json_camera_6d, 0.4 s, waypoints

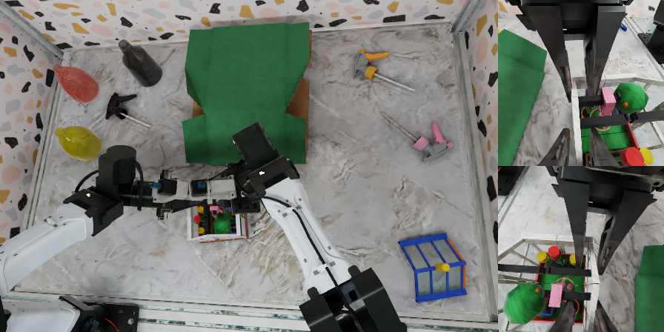R -61 69 759, -60 29 75, -14 -95 27, 20. L -109 71 774, 97 9 23, -3 96 -27, 19. Camera 844, -17 -27 -95
{"right": {"position": [-0.061, 0.069, 0.759], "rotation": [-0.790, -0.057, -0.610, -0.137, -0.954, 0.266], "gripper": 0.020}, "left": {"position": [-0.109, 0.071, 0.774], "rotation": [0.245, -0.256, -0.935, -0.029, 0.962, -0.272], "gripper": 0.019}}

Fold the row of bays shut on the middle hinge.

{"right": {"position": [-0.051, 0.063, 0.746], "rotation": [-0.789, -0.101, -0.606, -0.101, -0.952, 0.289], "gripper": 0.020}, "left": {"position": [-0.121, 0.072, 0.765], "rotation": [0.230, -0.250, -0.941, -0.039, 0.963, -0.265], "gripper": 0.020}}
